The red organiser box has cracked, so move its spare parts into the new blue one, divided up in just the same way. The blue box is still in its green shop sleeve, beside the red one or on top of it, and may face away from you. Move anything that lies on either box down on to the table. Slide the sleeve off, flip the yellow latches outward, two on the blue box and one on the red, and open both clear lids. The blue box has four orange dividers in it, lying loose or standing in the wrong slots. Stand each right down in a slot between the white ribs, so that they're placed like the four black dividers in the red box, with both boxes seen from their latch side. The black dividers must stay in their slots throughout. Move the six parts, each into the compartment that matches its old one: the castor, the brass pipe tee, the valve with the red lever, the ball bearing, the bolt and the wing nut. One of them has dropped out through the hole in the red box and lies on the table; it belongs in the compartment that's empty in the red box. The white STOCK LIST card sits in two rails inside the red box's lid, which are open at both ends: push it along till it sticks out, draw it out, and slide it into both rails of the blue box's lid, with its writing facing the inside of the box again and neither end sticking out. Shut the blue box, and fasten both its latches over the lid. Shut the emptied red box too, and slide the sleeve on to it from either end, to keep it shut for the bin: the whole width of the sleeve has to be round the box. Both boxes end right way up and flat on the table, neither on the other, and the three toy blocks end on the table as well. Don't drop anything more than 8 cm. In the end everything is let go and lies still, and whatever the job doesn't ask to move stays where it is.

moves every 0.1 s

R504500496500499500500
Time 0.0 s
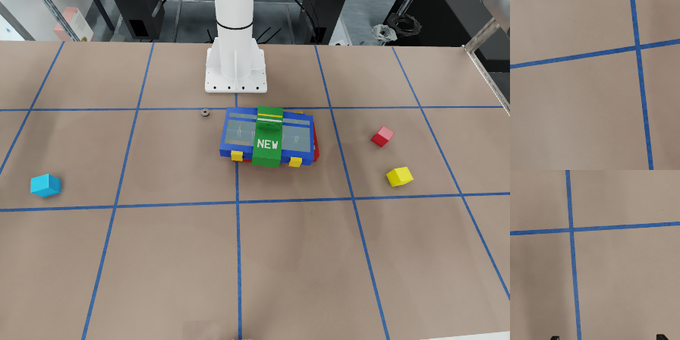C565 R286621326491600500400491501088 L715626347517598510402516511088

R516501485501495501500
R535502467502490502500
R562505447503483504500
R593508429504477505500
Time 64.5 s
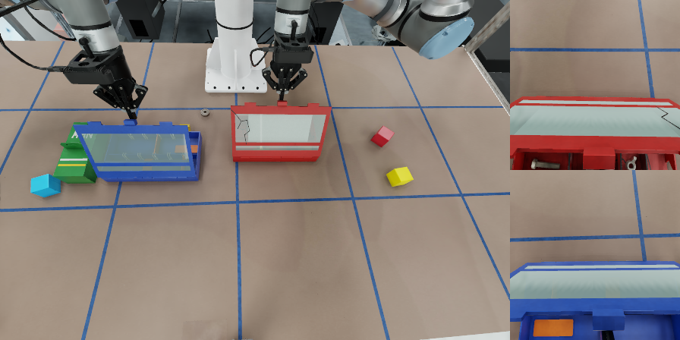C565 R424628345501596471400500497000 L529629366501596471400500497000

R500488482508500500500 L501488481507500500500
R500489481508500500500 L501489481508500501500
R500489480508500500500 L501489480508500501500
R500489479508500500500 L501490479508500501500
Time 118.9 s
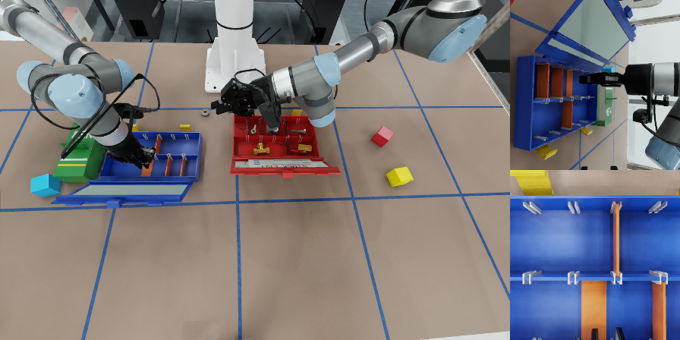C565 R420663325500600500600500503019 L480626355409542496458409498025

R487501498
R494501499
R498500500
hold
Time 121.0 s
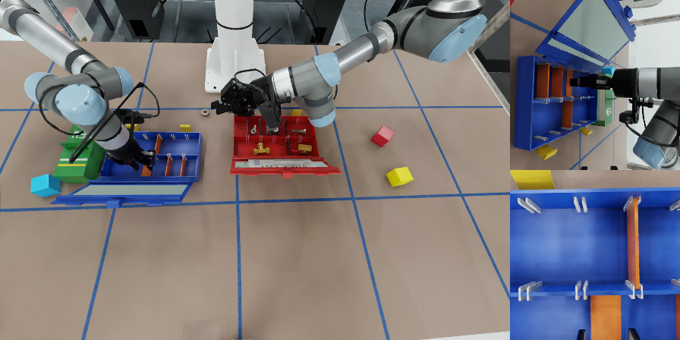C565 R418672327500600500600500501043 L480626355409542496458409498025

R500509500
R500508500
R500507500
R501506500
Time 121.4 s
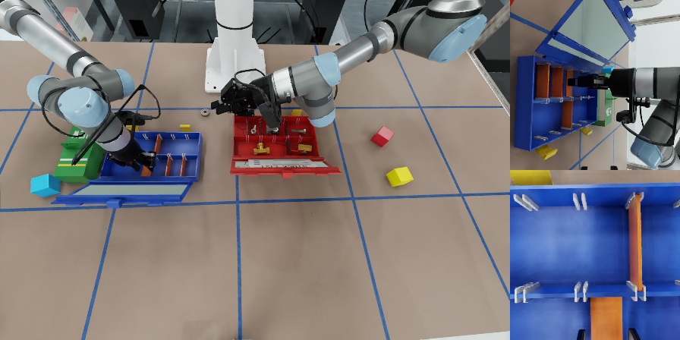C565 R418673327500600500600500501043 L480626355409542496458409498025

R501506501
R501506501
R500506501
R500505500
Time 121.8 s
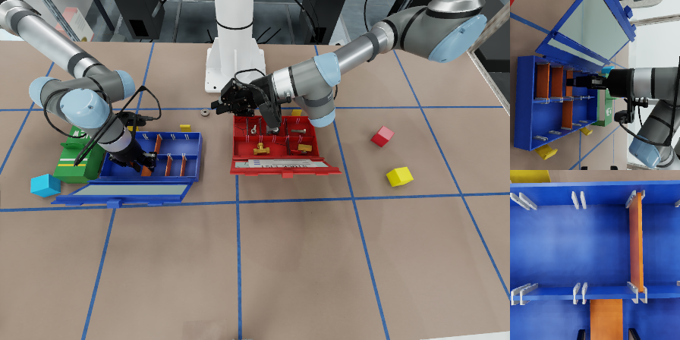C565 R418674327500600500600500501043 L480626355409542496458409498025

R500505500
R500505500
R501505500
R501505500
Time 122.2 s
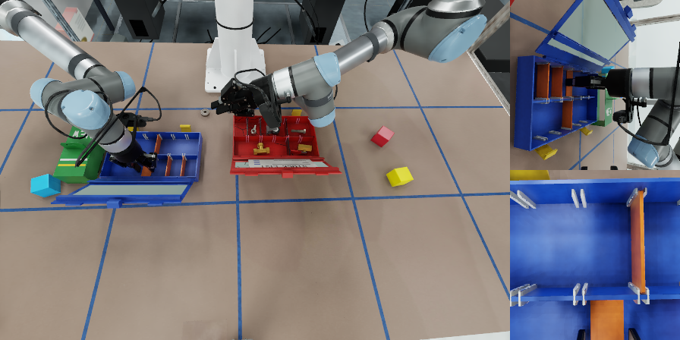C565 R418675327500600500600500501043 L480626355409542496458409498025

R501505500
R500505500
R500505501
R500504501
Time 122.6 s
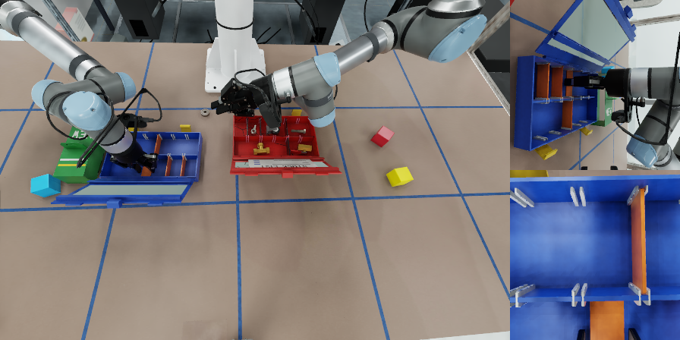C565 R418676327500600500600500501043 L480626355409542496458409498025

R500503501
R500502500
hold
hold
hold
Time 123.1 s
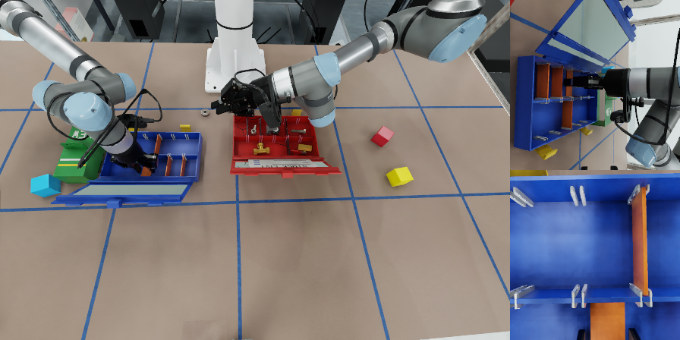C565 R418677327500600500600500501043 L480626355409542496458409498025

hold
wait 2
R500499500500500500460
R500499500500500500460
R500499500500500500460
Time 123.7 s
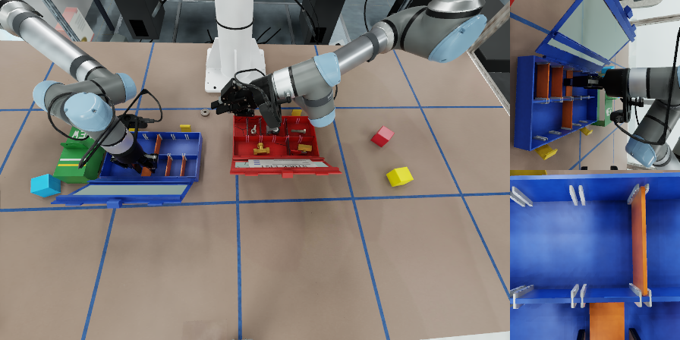C565 R418677327500600500600500501037 L480626355409542496458409498025

hold
R500500500500500500470
R500500500500500500470
R500501500500500500470
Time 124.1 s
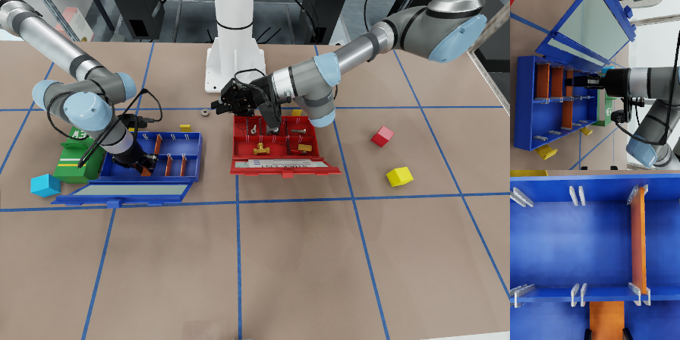C565 R418676327500600500600500501031 L480626355409542496458409498025

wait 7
R500495501
R499490502
R499484503
R499480502
R499477501
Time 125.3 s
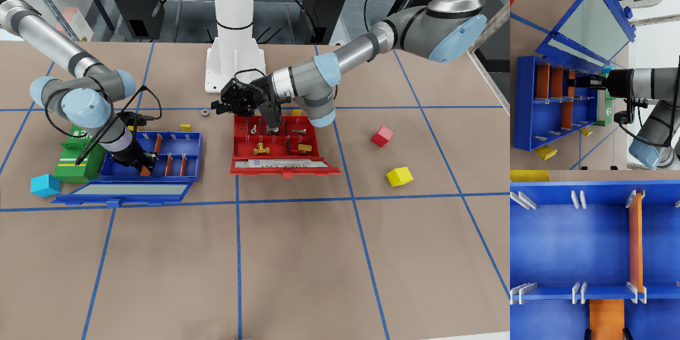C565 R418674327500600500600500501031 L480626355409542496458409498025

R499477501
R499476500
R499475500
R499474500
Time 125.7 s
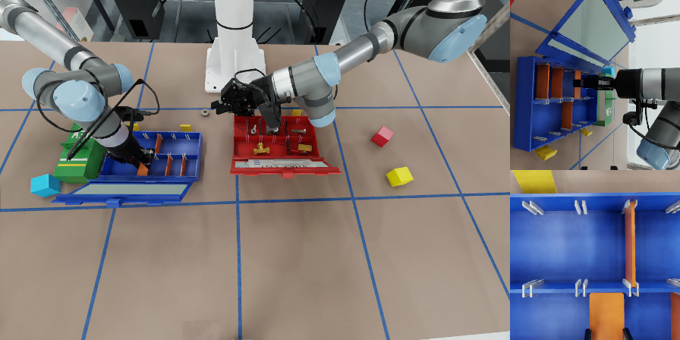C565 R418668328500600500600500501031 L480626355409542496458409498025

R498475500
R498481500
R498487499
R499492499
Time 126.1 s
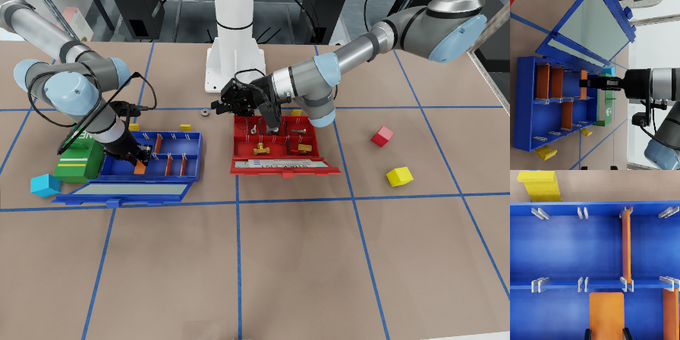C565 R418664328500600500600500501031 L480626355409542496458409498025

R499495499
R499497499
R499498500
R499498500
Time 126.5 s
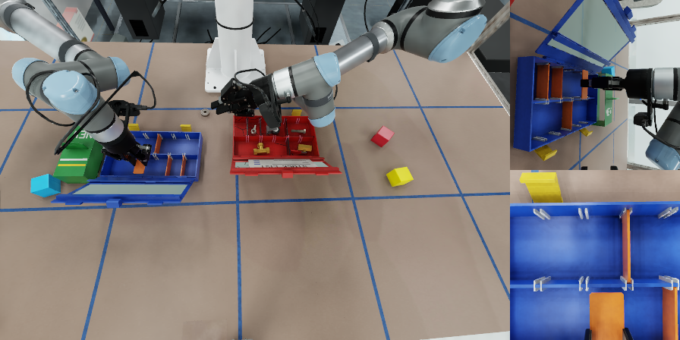C565 R418663328500600500600500501031 L480626355409542496458409498025

hold
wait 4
R501500500
R504499501500503499490
R508498502500506498490
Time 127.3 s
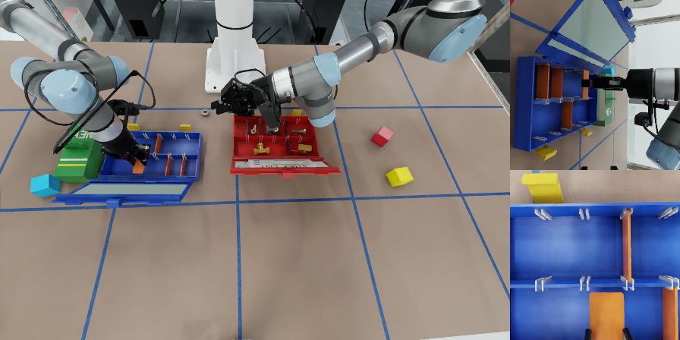C565 R418663328500600500600500501031 L480626355409542496458409498025

R513495504500510497490
R519493506499513496490
R525490508500517495490
R530488510500521494490
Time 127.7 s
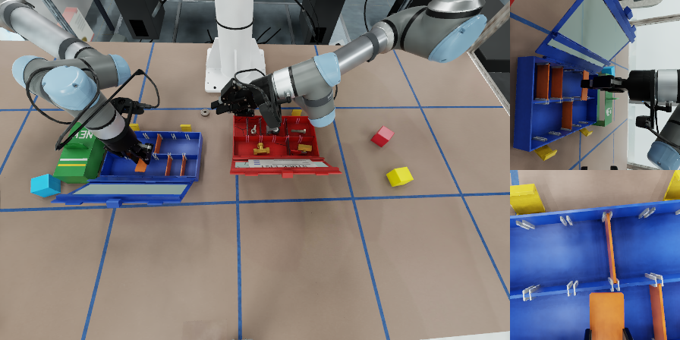C565 R421661329503600499599497490031 L480626355409542496458409498025

R534486512500525493490
R537483514501528492490
R540481516502530491490
R542479518503533490490
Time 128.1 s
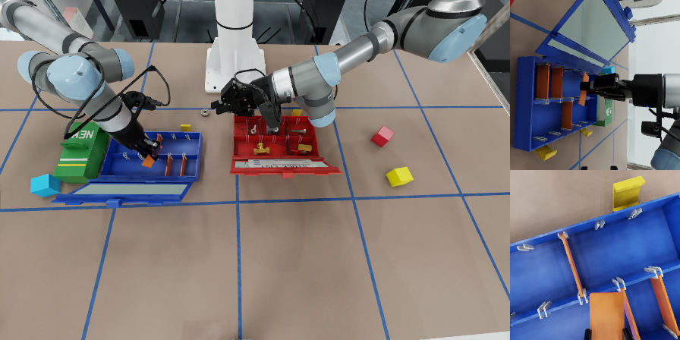C565 R429658332509600499594492468031 L480626355409542496458409498025

R544477519504534489490
R545476521505536488490
R546474522506537488490
R546473524507537488490
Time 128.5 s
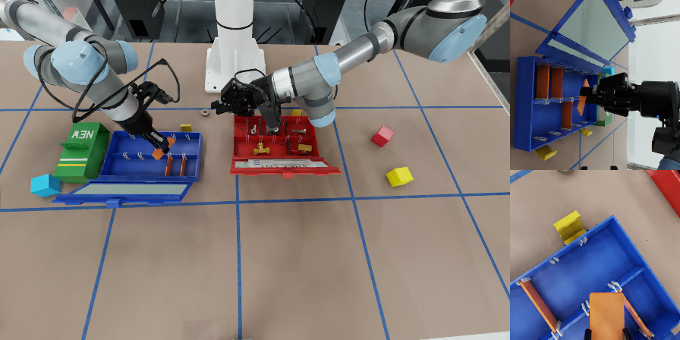C565 R439652336517598498580485442031 L480626355409542496458409498025

R546472525509538488490
R545471525510537488490
R544471526511537488490
R542471526512535489490
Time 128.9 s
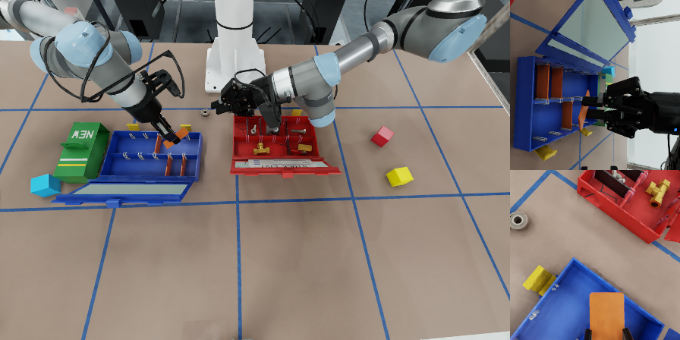C565 R450646342526596499556484419031 L480626355409542496458409498025

R540471526512534489490
R537472525512532490490
R534473524512530490490
R531475523512527491490
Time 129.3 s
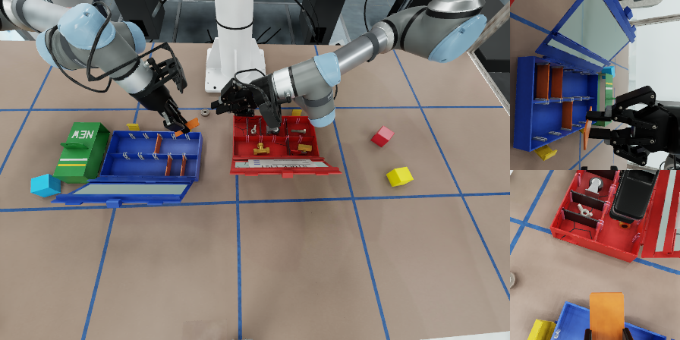C565 R458639348534594500530489405031 L480626355409542496458409498025

R527477521512525492490
R524479519511521493490
R520482516509518494490
R517485513508514495490
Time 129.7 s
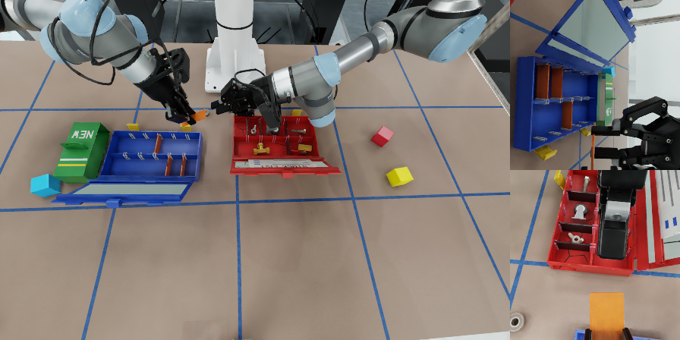C565 R464634352540592501512496401031 L480626355409542496458409498025

R513489510505510497490
R509493507504506498490
R506496505502504499490
R504498503
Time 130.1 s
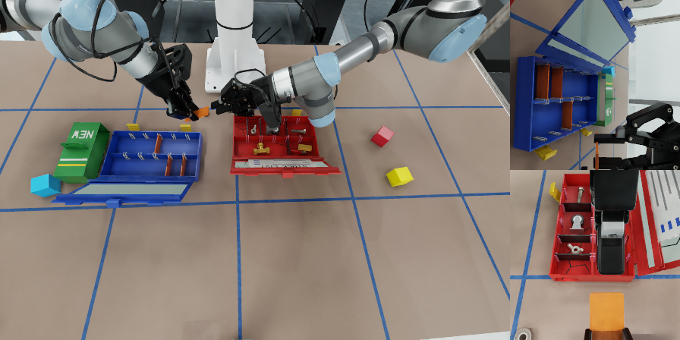C565 R466632354542591502505500400031 L480626355409542496458409498025

R503499502
R502499501
hold
hold
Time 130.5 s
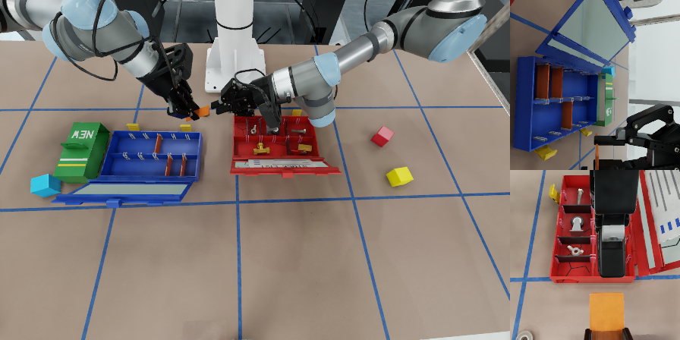C565 R466632354542591502504500400031 L480626355409542496458409498025

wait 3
L497502501
L494503501
L492504501
L490505501
L490505501
L490505501
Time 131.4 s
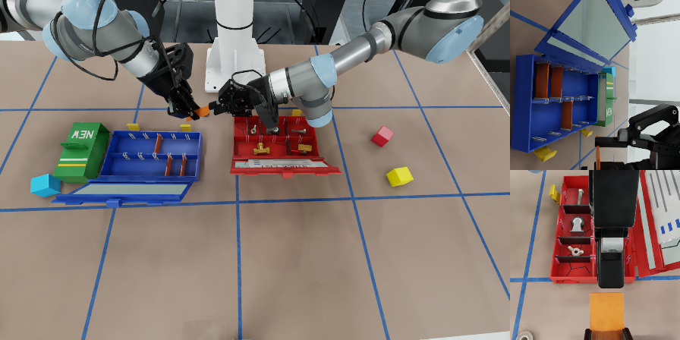C565 R466632354542591502504500400031 L478627355410542496458409498025

L491504501
L492504501
L493503501
L493503501
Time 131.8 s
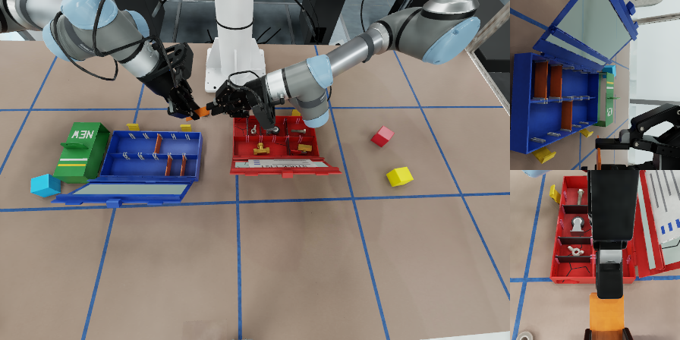C565 R466632354542591502504500400031 L476628355410542496458409498025

L494502501
L494502501
L495502501
L495502500
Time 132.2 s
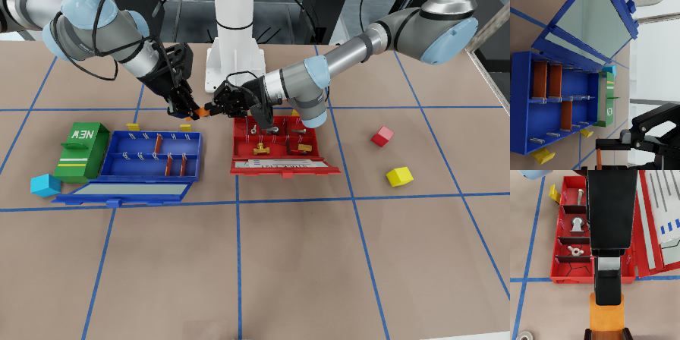C565 R466632354542591502504500400031 L475628356410542496458409498025

L496502500
L496502500
L496501500
L496501500
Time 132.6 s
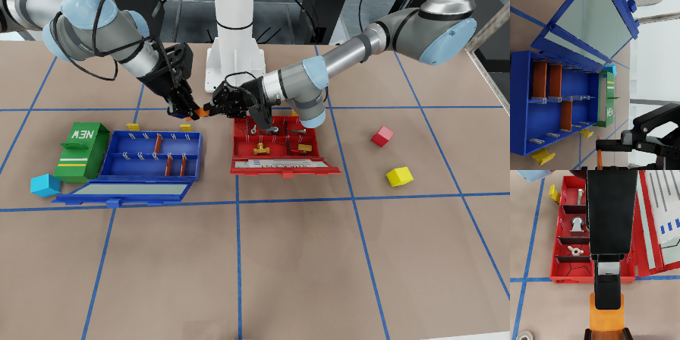C565 R466632354542591502504500400031 L474629356410542496458409498025

L496501500
L496501500
L496501500
L496501500
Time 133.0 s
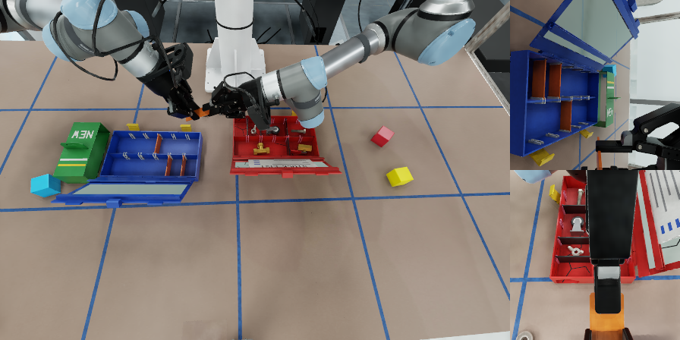C565 R466632354542591502504500400031 L473629356410542496458409498025

L496501500
L497501500
L498501500
L499500500500500501476
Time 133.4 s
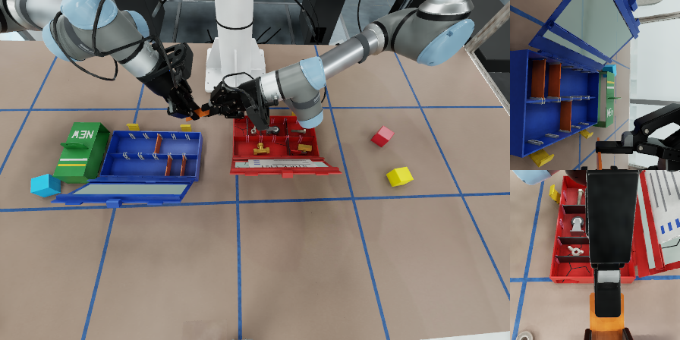C565 R466632354542591502504500400031 L472629356410542496458409498025

L500500500500500501476
L500499500500500501476
hold
L500499500500500500485
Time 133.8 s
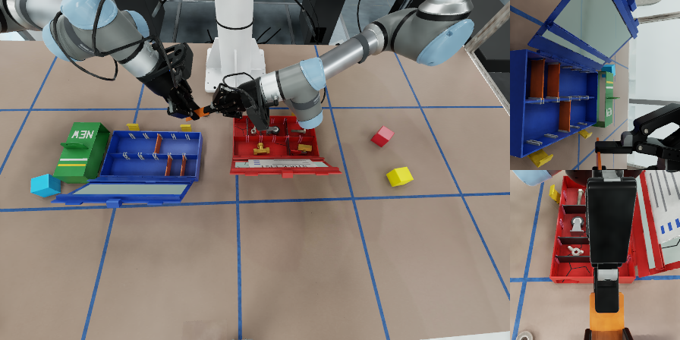C565 R466632354542591502504500400031 L472629356409542496458409498003

hold
hold
hold
R500500500500500500515
R500499500500500500515
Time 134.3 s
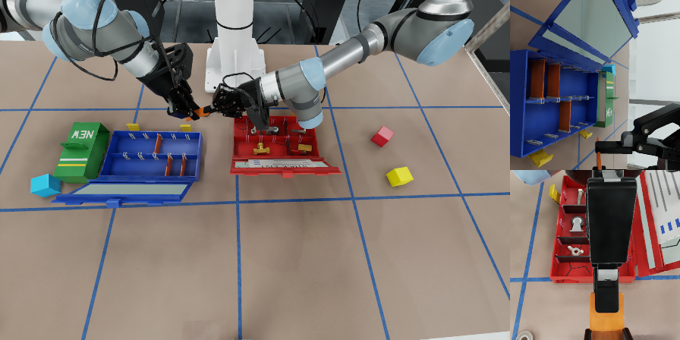C565 R466632354542591502504500400031 L472629355409542496458409498003

R499497500500500500515
R498495500500500500515
R497493500500500500512
R497492500
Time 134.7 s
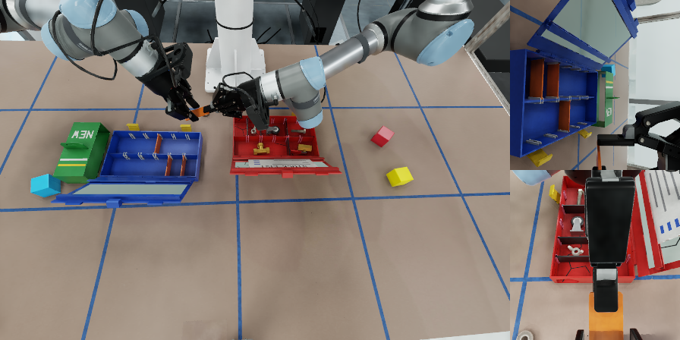C565 R466631354542591502504500400046 L472629356409542496458409498003

R497492500
R497493500
R497493500
R497494500
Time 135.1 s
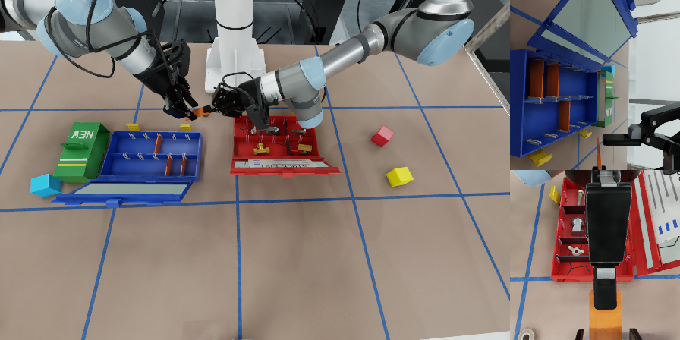C565 R465630354542591502504500400046 L472629356409542496458409498003

R498494500
R498495500
R499496500
R499496501500499500475
